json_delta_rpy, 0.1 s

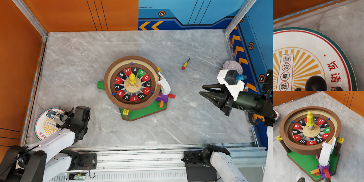R 221 -215 336, 48 76 -45, 84 -54 -2, 20. L 204 397 32, 40 77 -50, 89 -46 0, 37. Camera 33 21 837, 36 -1 -93, -3 -100 0

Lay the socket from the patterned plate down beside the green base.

{"left": {"position": {"x": 0.0, "y": -0.4, "z": -0.9}, "grip": 0.00}}
